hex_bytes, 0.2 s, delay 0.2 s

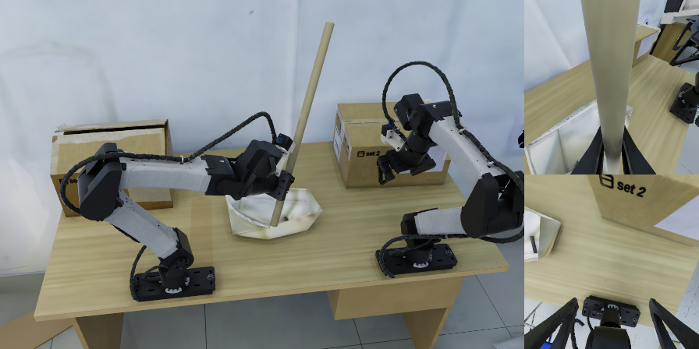R 354 796 939, -10 95 28, 93 -1 36, 93. L 63 768 898, 55 49 67, 78 -2 -63, 21. Camera 974, 0 64 77, 100 0 0

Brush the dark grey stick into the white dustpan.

8008008008008008000007F88047FB8007FB7F7FFF
